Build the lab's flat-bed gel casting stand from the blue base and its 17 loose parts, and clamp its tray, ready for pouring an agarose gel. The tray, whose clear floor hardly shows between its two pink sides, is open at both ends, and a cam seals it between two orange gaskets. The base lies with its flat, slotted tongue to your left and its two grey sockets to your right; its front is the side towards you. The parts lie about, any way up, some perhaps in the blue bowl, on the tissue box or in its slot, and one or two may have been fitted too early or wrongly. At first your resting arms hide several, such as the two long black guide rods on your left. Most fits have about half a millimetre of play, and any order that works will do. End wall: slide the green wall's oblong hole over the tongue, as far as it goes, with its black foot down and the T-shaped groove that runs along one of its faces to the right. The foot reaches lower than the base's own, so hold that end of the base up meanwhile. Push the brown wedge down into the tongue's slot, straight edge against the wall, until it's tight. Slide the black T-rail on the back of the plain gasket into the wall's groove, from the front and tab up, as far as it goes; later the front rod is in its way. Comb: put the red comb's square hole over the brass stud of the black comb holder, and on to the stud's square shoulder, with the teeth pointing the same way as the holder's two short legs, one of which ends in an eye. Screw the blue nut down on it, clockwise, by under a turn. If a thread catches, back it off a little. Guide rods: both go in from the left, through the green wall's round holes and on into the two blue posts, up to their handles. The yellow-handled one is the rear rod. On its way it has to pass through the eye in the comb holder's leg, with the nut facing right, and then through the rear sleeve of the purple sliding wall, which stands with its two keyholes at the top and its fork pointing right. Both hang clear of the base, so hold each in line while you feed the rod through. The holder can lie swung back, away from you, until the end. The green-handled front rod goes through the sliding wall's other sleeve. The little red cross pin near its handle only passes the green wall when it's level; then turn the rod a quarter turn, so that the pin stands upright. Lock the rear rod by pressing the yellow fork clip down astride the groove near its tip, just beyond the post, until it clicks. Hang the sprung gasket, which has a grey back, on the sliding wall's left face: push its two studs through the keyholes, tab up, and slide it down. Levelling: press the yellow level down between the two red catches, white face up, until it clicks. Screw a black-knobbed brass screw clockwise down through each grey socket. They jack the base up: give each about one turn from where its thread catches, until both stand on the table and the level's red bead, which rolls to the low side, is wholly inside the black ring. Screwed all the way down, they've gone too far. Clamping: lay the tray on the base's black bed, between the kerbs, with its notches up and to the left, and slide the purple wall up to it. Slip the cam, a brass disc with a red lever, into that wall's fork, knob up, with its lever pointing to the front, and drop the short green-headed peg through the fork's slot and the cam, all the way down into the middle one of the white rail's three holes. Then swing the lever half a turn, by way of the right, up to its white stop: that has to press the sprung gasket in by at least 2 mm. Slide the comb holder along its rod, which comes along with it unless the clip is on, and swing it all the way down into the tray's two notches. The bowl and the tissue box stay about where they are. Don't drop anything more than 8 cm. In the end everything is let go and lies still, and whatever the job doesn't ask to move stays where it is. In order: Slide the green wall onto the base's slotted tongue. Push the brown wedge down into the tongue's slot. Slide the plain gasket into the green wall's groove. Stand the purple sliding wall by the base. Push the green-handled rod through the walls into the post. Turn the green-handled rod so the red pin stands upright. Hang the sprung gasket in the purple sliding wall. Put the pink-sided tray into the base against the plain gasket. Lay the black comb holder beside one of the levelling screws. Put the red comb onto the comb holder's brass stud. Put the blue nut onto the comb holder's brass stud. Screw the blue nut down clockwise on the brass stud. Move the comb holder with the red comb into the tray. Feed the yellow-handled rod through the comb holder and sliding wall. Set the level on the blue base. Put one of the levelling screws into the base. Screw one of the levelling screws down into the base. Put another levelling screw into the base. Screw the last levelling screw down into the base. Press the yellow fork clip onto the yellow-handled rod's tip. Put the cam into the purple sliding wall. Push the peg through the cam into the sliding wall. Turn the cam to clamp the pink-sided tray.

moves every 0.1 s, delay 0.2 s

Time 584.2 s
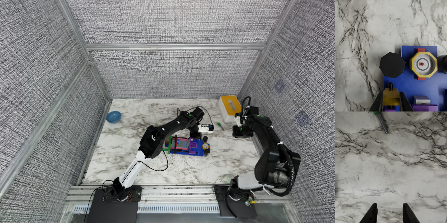C550 R607692361500597526600500500032 L554708365548587495490499400019

L495516497498500504500
L495516497498500504500
L495516497497500504500
L494516498497499504500
L495516498497499504500
L495516497498500504500
L495515497498500504500
L495515497498500504500
L495514498498499504500
L496514499498499503500
L496512499498500503500
L496510498499500503500
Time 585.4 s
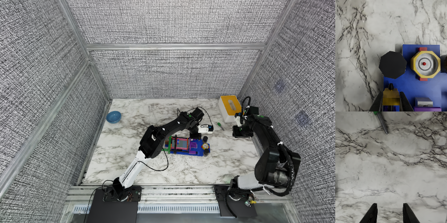C550 R607692361500597526600500500032 L554709365548588494490499400019

L497510498499500503500
L497510498498500503500
L496510499499499503500
L496509499499500503500
L496509499
L496509499
L497509498
L497509498
L497509498
L499505499499500501500
L501501499500500500500
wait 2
L500501500500500500525
L500501500500500500525
L502497501501500499514
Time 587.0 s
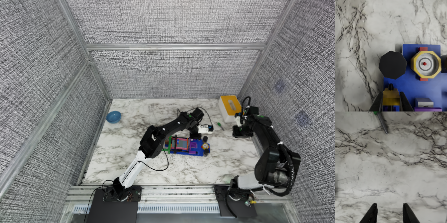C550 R607692361500597526600500500032 L553711365547588494490498400029

L507484505503501495500
L506484505503501496500
L505484504503501496500
L497474503502500497500
L488465503501500498500
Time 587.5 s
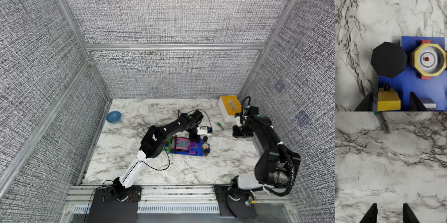C550 R607692361500597526600500500032 L552714364544589492491496401043

R491495510502495500500 L478453505500495500500
R482490521503490501500 L470441508500490500500
R464490541507482501500 L457439516499476503500
R448490558512476502500 L448442521498464505500
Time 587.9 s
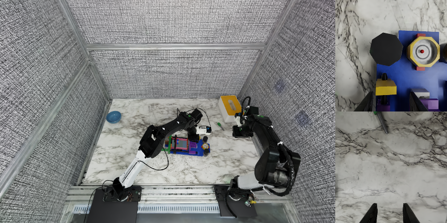C550 R606693361500597525600500501032 L547709364541591491493493400043

R431497564515471504500 L438456518496454507500
R422501565516469505500 L433470515495450508500
R415505560517469506500 L430480510496449508500
R410505555517470506500 L432483509498448506500
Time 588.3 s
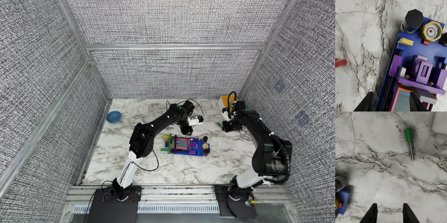C550 R588695376491595530596501528032 L529696369535594502531491405043

R408507545517471507500 L432485505500448505500
R407508540516472508500 L434486505503448503500
R416510531514476508500 L435489501505449502500
R424511525512480507500 L435493499506449502500
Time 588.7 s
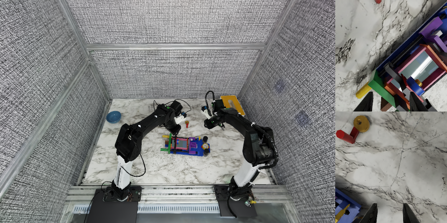C550 R560702387477592533583501556032 L506695367520597510573492432043

R447507517509486506500 L436497495507451502500
R465503513507491504500 L437499493508452501500
R480495512506495504500 L446498490507460501500
R486492512506497504500 L454495490507466501500
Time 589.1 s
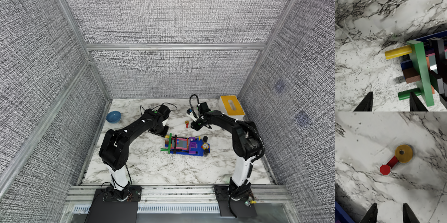C550 R543710389469590531573501569032 L484697362507598517596498473043

R488491511505498503500 L473488497507479500500
R489491510504498503500 L486484501507489500500
R489492509504498503500 L494485505506495499500
R489492508504498503500 L496488504505497500500
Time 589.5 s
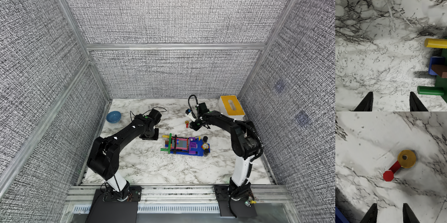C550 R543710390469589532573500569032 L473696358500598520600501497043

R490494506503498503500 L497489505504497499500
R492495504502498502500 L497489505504497499500
R495497503 L498489505505497499500
R498499501 L498489505505497499500
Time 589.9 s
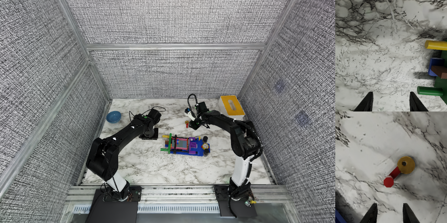C550 R541708392467588535572500570032 L473696358500598521600501497043

L499490505504498499500
L499493504503498500500
L500496503
L500499502
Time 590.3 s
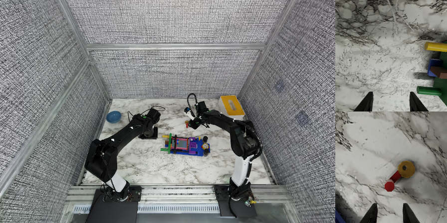C550 R540708393466587535571500570032 L473694359500597523600500499043

hold
hold
hold
R495510506502500501500
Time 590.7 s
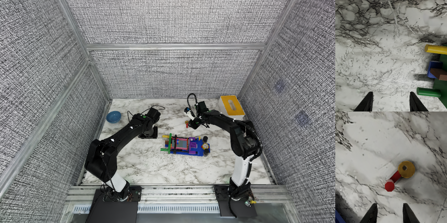C550 R540708393466587535571500570032 L472693360499597524600501500043

R489519513505501503500
R487527514504501502500
R489529510501501501500
R495520505
R499511503499502500500
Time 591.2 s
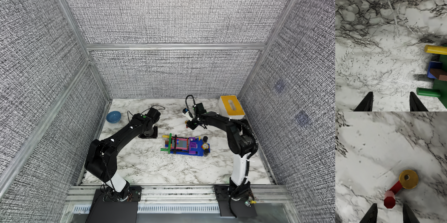C550 R536715396464586536570499571032 L472693360499597524600501500043

R501502502
hold
hold
hold
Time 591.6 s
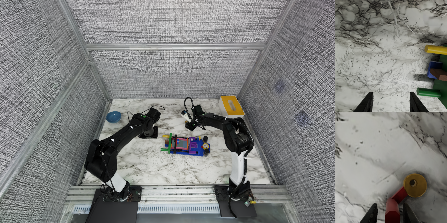C550 R536718396464586536570499571032 L472693360499597524600501500043

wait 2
R501501501500501500468
R501501501500501500468
R501501500500500500487
R501501500500500500487
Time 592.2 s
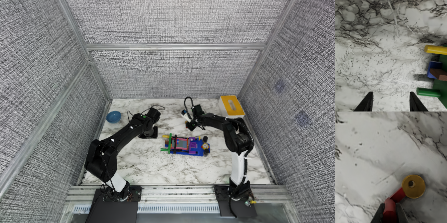C550 R536718396464586536571500570014 L472693360499597524600501500043

R501501500500500500487
R503490496498500499490
R504479491496501498490
R503457483494502497490
R502436477494503497490
R497416461498505498490
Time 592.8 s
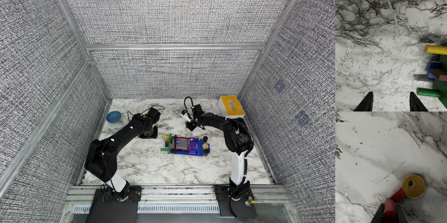C550 R536715394467589532572502569014 L472693360499597524600501500043

R493406448501506499490
R495417431501506500490
R500435421500507499490
R511463414498509499490
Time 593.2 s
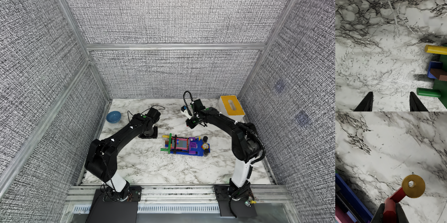C550 R532691383467588535573500568014 L472693360499597524600501500043

R517480412499510499490
R520502418501509501490
R520514427504508503490
R517532448505506504490
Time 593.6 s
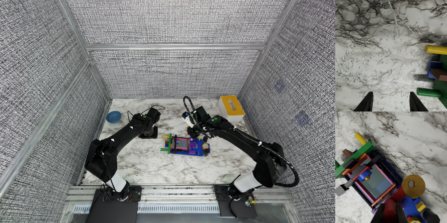C550 R533683354468588535576501565014 L472693360499597524600501500043

R512541468506504505490
R505537489506503505490
R500527500506502504490
R496512506506501504490
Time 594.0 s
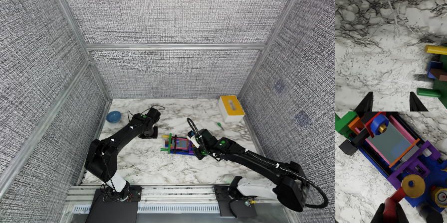C550 R541701335471590533577502564014 L472693360499597524600501500043

R497507506505500503490
R498503504504500502490
R499500503503500501490
R499496503503500501490
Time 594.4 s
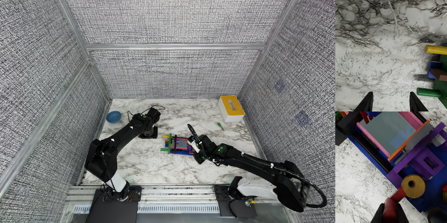C550 R541706335470589535578502563014 L472693360499597524600501500043

R499496503503500501490
R499496503503500501490
R499496503503500501490
R500496502
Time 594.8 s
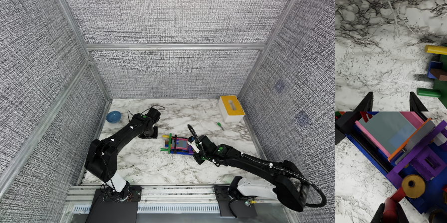C550 R540706335469588535578502563014 L472693360499597524600501500043

R500497501
R501497501
R500498501
R500498500
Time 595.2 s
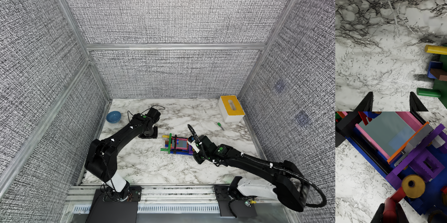C550 R540705336469588537578501563014 L472693360499597524600501500043

hold
hold
hold
hold
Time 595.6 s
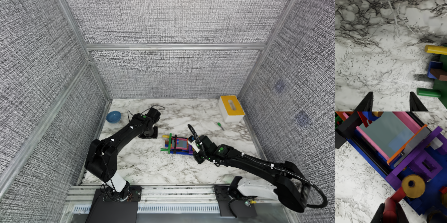C550 R540705336469587537578501563014 L472693360499597524600501500043

hold
R499501502502501501490
R497501505504501503490
R498502505504502503490
R499500505503502503490
R498498504503501503490
